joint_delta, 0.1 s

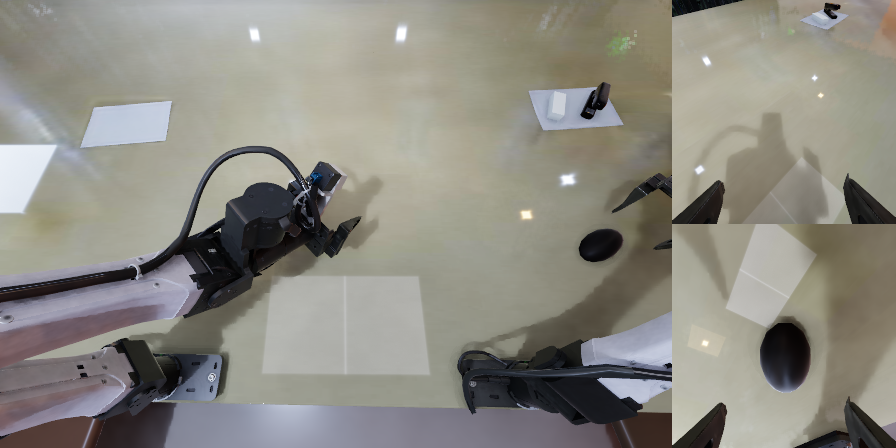R joints -44 124 103 -81 -1 14, 269 -562 75, -12 16 -98, -85 -53 2, 83. L joints -47 87 32 28 -1 -1, 283 9 118, 63 -64 -44, -71 -70 0, 83. Camera 54 3 555, 40 2 -91, 2 -100 -1

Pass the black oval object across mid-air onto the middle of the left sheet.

R499500500494490497501 L500500500500500500501
